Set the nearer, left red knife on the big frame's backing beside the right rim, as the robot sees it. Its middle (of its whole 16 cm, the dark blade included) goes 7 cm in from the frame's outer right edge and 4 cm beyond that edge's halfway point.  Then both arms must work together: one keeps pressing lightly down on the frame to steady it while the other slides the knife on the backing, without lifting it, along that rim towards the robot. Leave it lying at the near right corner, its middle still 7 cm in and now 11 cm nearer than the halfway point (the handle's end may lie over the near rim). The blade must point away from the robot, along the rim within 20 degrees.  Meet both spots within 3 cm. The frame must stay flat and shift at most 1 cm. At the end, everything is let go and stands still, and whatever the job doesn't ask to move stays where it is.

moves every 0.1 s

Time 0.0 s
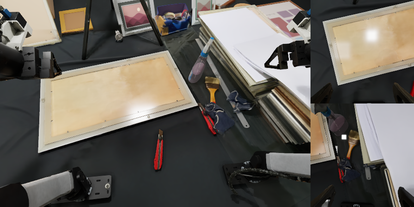C560 R599583333496590544599499512093 L423582315498589546600498509093

R491504495
R482508490
R472512482500502500495
R468512478501504500495
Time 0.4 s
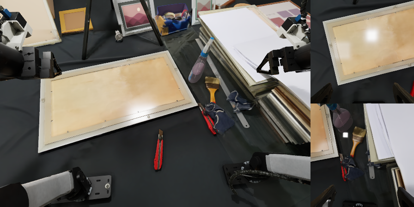C560 R592587329494590543599499516090 L423582315498589546600498509093

R471510479502506500500
R472511481501507501500
R473513482501509501500
R472514482501509500500
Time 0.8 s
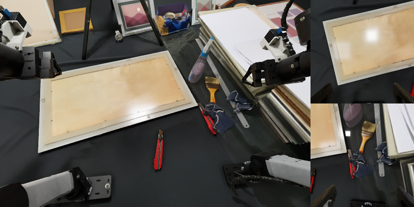C560 R580591322494590542599499516089 L423582315498589546600498509093

R472514481501509500492
R473513481502510500492
R475513482502511500500
R475514482502511500500
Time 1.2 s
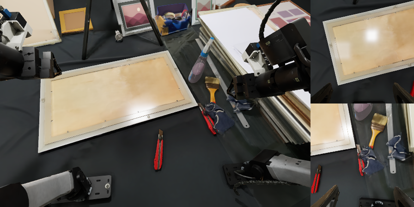C560 R568596314495591542599499516082 L423582315498589546600498509093

R475514483502512500500
R475514484502512500500
R475516485502512500493
R475518485502511500493
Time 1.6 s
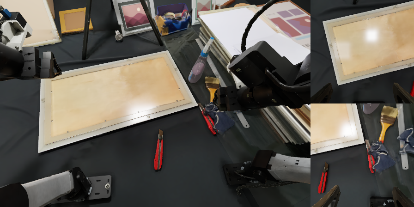C560 R557601307496591542599499512077 L423582315498589546600498509093

R475518485502511500500
R474518485502510500500
R474519485502510499500
R475520485503510499500
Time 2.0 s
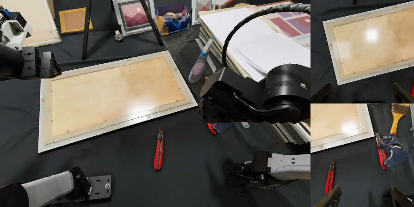C560 R546607300497591542600499509076 L423582315498589546600498509093

R475521485503509499492
R475522486503509499492
R476522487503508499500
R476523487503508499500
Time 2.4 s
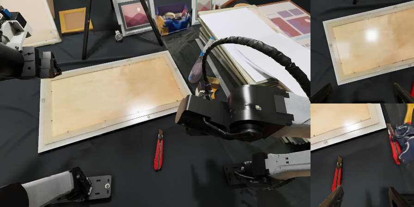C560 R535615294499591542600499505068 L423582315498589546600498509093

R476523486503508500500
R475523487503507500500
R475523487503507500493
R474523488503506500493
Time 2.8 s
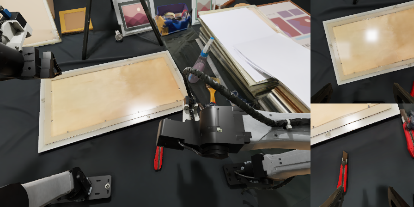C560 R526624288501591541600498501064 L423582315498589546600498509093

R473521488504506501500
R472519489504505501500
R475517491504505501500
R480514493504505501500
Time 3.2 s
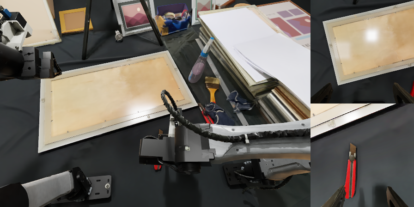C560 R518632282502591541600499498062 L423582315498589546600498509093

R485511496504504501500
R489507497504503500500
R491505499504503500494
R493504500504502499494
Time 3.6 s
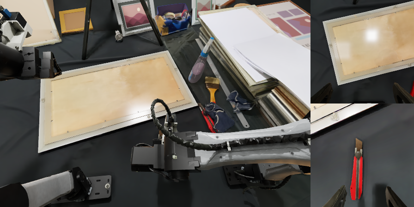C560 R513636280501591541600500496058 L423582315498589546600498509093

R495503500503502498500
R496503501503501498500
R496503500503501498500
R497503499503501498500
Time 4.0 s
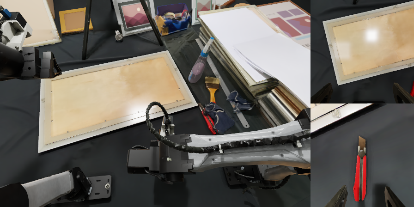C560 R511638279501591541600501495057 L423582315498589546600498509093

R497503499503501498500
R499501501503501498500
R501499502503501497500
R503498503503501497500
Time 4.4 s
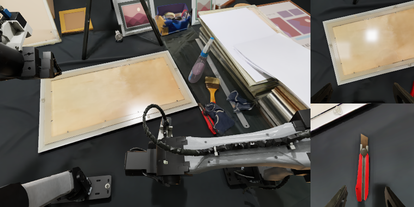C560 R509639279501591541600502494057 L423582315498589546600498509093

R503498503503500497500
R505499503503500497500
R505499503503500497500
R505499503503500497500
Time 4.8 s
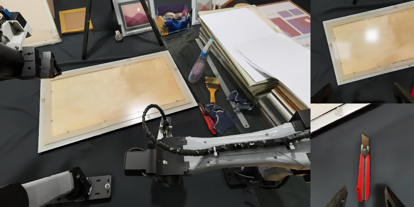C560 R509639279501591542600502494057 L423582315498589546600498509093

R505499502503500497500
R504499501502500497500
R503499501
hold
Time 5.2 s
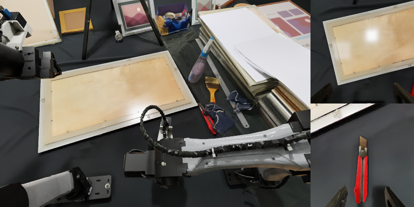C560 R510639279503590544600499494057 L423582315498589546600498509093

hold
hold
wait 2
R498508502
R496517503
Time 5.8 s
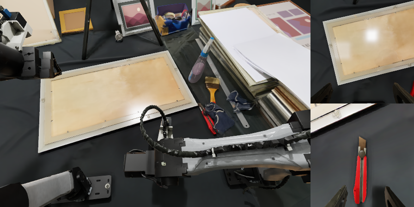C560 R510639279504590544600499494057 L423582315498589546600498509093

R494525504
R494529504500501501500
R495527505
R496519505
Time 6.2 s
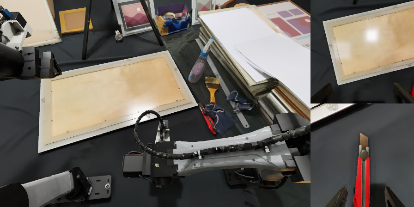C560 R509646280505590544600498494057 L423582315498589546600498509093

R496516504
R497515503
R499516503
R500514503
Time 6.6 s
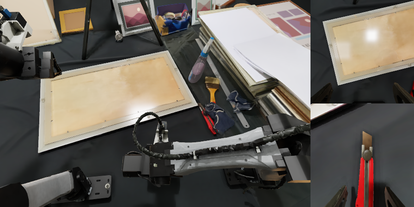C560 R508649280504590544600499494057 L423582315498589546600498509093

R501513503
R501513503
R502515503
R502515503
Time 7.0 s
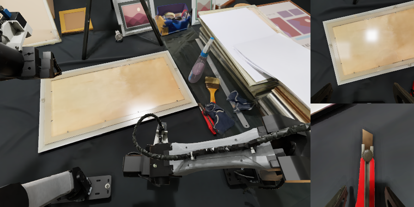C560 R508652280503590544600499494057 L423582315498589546600498509093

R501512503
R501508503
R501506503
R502506503
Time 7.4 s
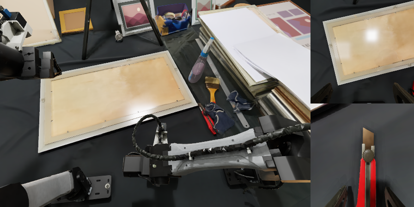C560 R508653280503590544600500494057 L423582315498589546600498509093

R502505503
R502505503
R502505502
R501503501
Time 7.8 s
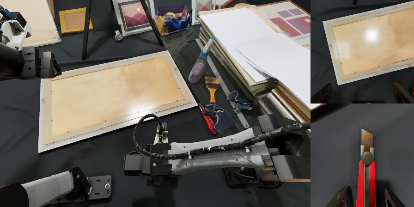C560 R508654281503590544600500493057 L423582315498589546600498509093

R501502500
hold
hold
hold
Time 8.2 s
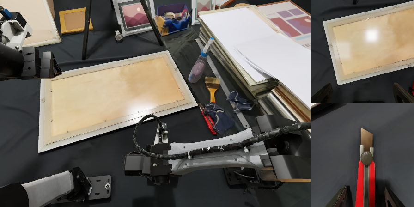C560 R508654281503590544600500493057 L423582315498589546600498509093

hold
R500499500500500500460
R500499500500500500460
R500499500500500500463
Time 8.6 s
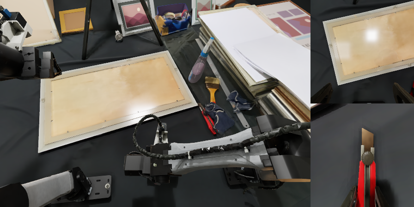C560 R508654281503590544600500494028 L423582315498589546600498509093

R500499500500500500473
R500499500500500500473
R500500500500500500473
R500488500
R500477500
R500463502
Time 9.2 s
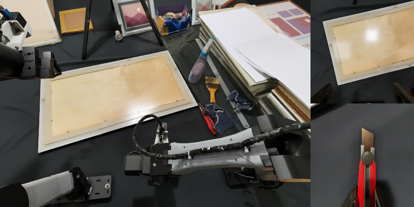C560 R509653281505589544600497494028 L423582315498589546600498509093

R498449503
R497451503
R501455514500498502490
R506461525500497500490
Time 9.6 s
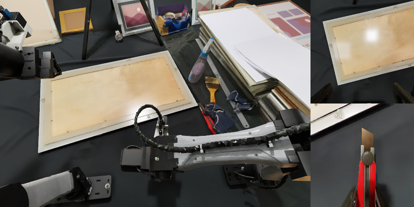C560 R508642283504590544600499494028 L423582315498589546600498509093

R507467527500496499490
R504472533500495501490 L504506503499501500500
R502478535500493502490 L508512506498502500500
R501483539500492503490 L510516508496503501500
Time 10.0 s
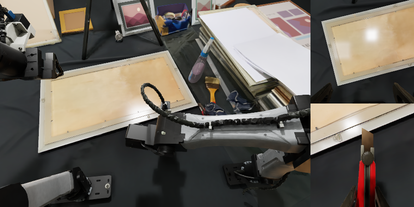C560 R511637295506590544600496496028 L425584316498589545600498507093

R500486542500491504490 L515523512495504501500
R498489541500490504490 L518528516494505501500
R497490540500490504490 L519534518493505501500
R495490540499490505490 L520535520492505501500
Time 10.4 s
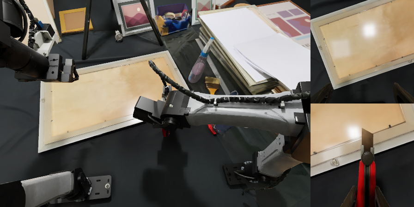C560 R514636310505589544600494500028 L431592320502592539600499499093

R494490540499489506490 L520535521493505502500
R493490540499489506490 L520534521493505502500
R491490540499489507490 L520535520493505502500
R489490541500489507490 L520535520493505502500
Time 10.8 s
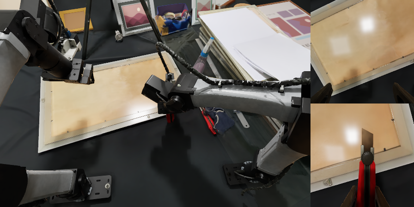C560 R518636323504590543600493506028 L439603326503595531600500491093

R487489543500489507490 L520536519493505502500
R485491545500489507490 L521536518493505502500
R486492545500489507490 L521536518492505502500
R487493544500489506490 L521536517492505502500
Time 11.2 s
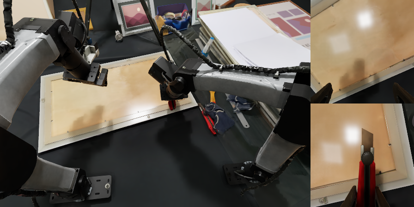C560 R520636337501591542599493512028 L446614332504597523599500484093

R487492545501489506490 L521537517492505502500
R486491546501489507490 L521535517493506502500
R487491546501489507490 L521533518493506501500
R488490547501490507490 L517531517494505501500
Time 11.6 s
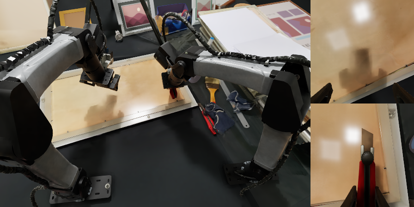C560 R521636352498591541598494518028 L453627337504599513597499477093

R488490547502490507490 L514529515495505501500
R488491546501490507490 L513528512496505501500
R490493544501489506490 L511526509498504501500
R490494544500489505490 L509526508499503501500
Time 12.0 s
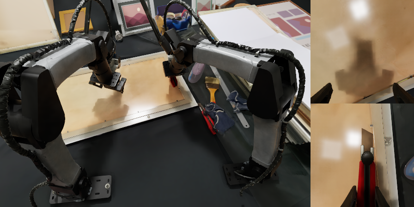C560 R522636367495591541597495523028 L456636340504599510596499473093

R491495542500489505490 L506526505
R491504538500490505490 L503532500
R492512532500490505490 L502536497497501501500
R490512521500492505490 L501528497
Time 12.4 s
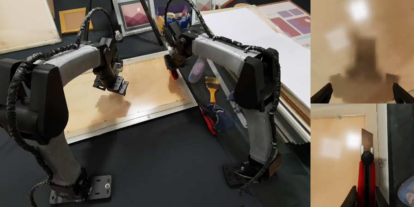C560 R524640379493592539596495529028 L457644341504599510596499473093

R487513514501493506490 L501522498
R484510510502495507490 L501517499
R483509511504496508490 L501517497
R485509509503497507490 L501516495497500501500
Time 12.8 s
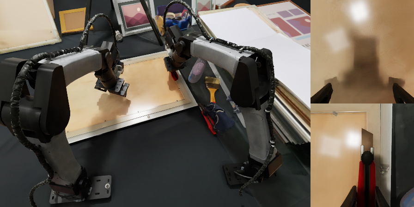C560 R524645380492592539595495532028 L457647342504599512596499473093

R486512507502497506490 L500517494496500501500
R487510507502498506490 L500518494496500501500
R487508507502498507490 L500518494496501501500
R487505507502498507490 L500517493496501501500
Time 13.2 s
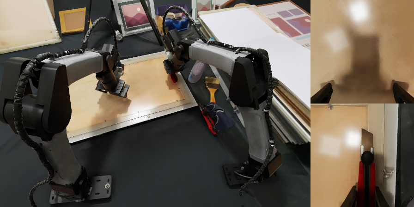C560 R524649380492592538594495533028 L457650343504599512596499473093

R487505507502498507490 L500513493496500501500
R487506506502498507490 L500510493496500501500
R488508506502498506490 L500509493496500501500
R489509505502498506490 L500509493496501501500
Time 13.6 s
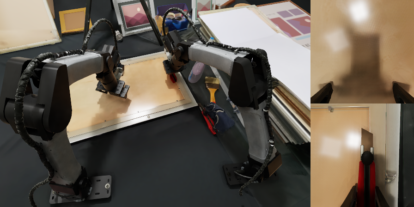C560 R523650381490591540594496533028 L457651343504599512596499473093

R490509503501498505490 L500509493496501501500
R491508501500498505490 L500509493496500501500
R492508499499498504490 L500509493496500501500
R492508498498498504490 L500508493496500501500
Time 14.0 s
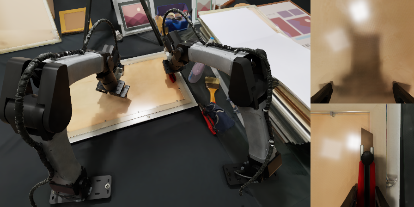C560 R522650382489590542594496532028 L457651343504599512596500472093

R493508498498498504490 L500508493496500500500
R493508498498498504490 L500508494497500500500
R494507498498498503490 L500508494497500500500
R494507498498499502490 L500508493496500501500
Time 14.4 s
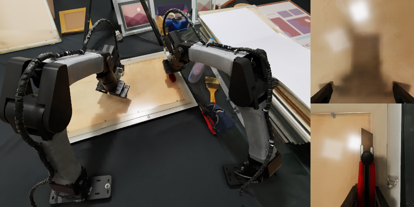C560 R522650383488590542594497533028 L457651343504599512596500472093

R495507497 L500508494497500501500
R495507497 L500508494497500501500
R497507498 L500508493496500500500
R498506499 L500508494497500500500
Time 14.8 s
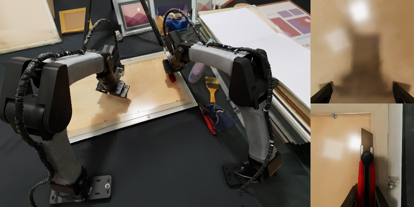C560 R522650383487590542594499533028 L457651343504599512596500472093

R499506499 L500508493496500501500
R499506499 L500508494496500501500
R499506499 L500508494497500501500
R499506499 L500508494497500500500
R499506499 L500508494497500500500
R499506499 L500508493496500500500
R499506499 L500508493496500501500
R499506499 L500508493497500501500
R499506499 L500508494497500501500
R502504490 L500511497498500500500
R505501481 L500513500500500500500
R509501471 L500513500
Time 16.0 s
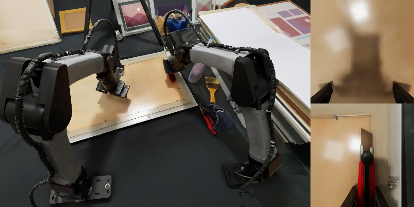C560 R522650382485589544594500533028 L457651343504599512596500472093

R511502462497500499490 L500513499
R513501457496500497490 L500513500
R515502454495500497490 L500513500
R516502453495500496490 L500513500
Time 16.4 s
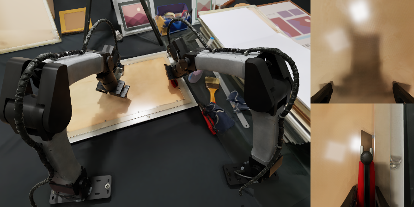C560 R524650373482587546594501534028 L457651343504599512596500472093

R518502452494501496490 L500513500
R518501453494501496490 L500513500
R519502453494501495490 L500513500
R520502453494501495490 L500513500
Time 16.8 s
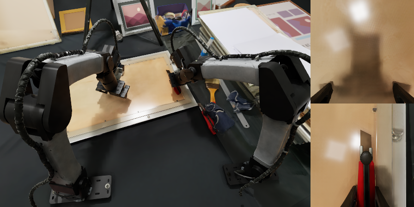C560 R527650363482587545594502535028 L457651343504599512596500472093

R521501453494502495490 L500513500
R521502453494502495490 L500513499
R522501453495502495490 L500513499
R521501455495502495490 L500513500
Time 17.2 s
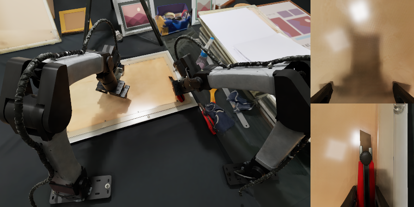C560 R530650352482587545594502535028 L457651343504599512596500472093

R521501457495502495490 L500513500
R518501468495502495490 L500513500
R515501477495502495490 L500513500
R513500484495502495490 L500513499
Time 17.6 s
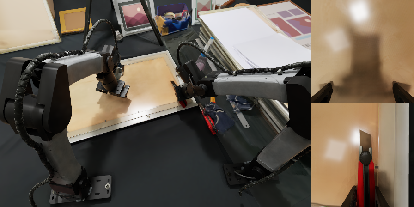C560 R532650347482588545594502535028 L457651343504599512596500472093

R513500485495502495490 L500513500
R513496485495502495521 L500513500
R513493485495502495521 L500513500
R512485486496502495522 L500513499
